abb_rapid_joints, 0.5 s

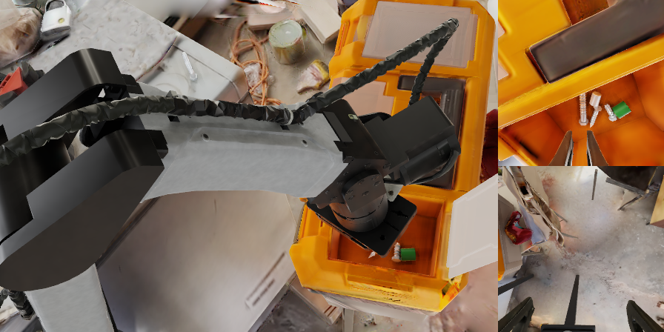R joints -13 77 98 -84 -6 -11, 276 -355 314, 47 -1 -88, -1 -100 0, 93. L joints -41 106 60 -36 -3 -25, 263 95 4, 14 -5 -99, -27 -96 1, 16. Camera 5 13 713, 35 31 -88, 40 -90 -16
T_ROB_R: MoveAbsJ [-13.0,76.9,98.2,-83.5,-5.6,-10.8], vmax, fine, tool0;
T_ROB_R: g_MoveTo 93.1;
T_ROB_L: MoveAbsJ [-40.8,106.0,59.7,-35.5,-3.0,-25.0], vmax, fine, tool0;
T_ROB_L: g_MoveTo 15.7;

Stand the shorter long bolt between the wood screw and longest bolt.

T_ROB_R: g_MoveTo 93.2;
T_ROB_L: MoveAbsJ [-40.2,107.8,58.3,-30.5,-0.8,-21.4], vmax, fine, tool0;
T_ROB_L: g_MoveTo 14.7;
